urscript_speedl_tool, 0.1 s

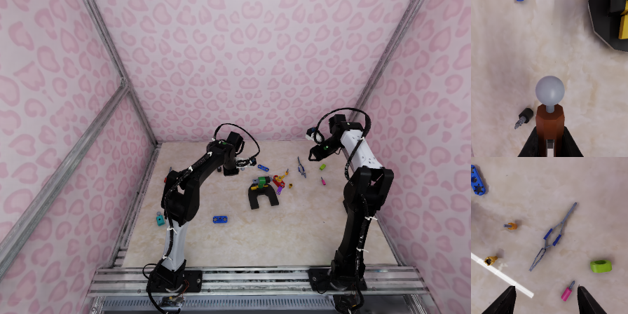R 373 715 622, -23 93 28, 84 4 55, 56. L -23 756 575, 11 94 33, 10 32 -94, 20. Camera 872, -1 75 66, 100 1 0

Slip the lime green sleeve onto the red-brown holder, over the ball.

speedl(in_tool([-0.067, 0.115, 0.018, 0.03, 0.12, -0.12]), a=5) # right
rq_move(100) # right
speedl(in_tool([0.066, -0.053, -0.017, 0.37, 0.24, 0.13]), a=5) # left
rq_move(255) # left
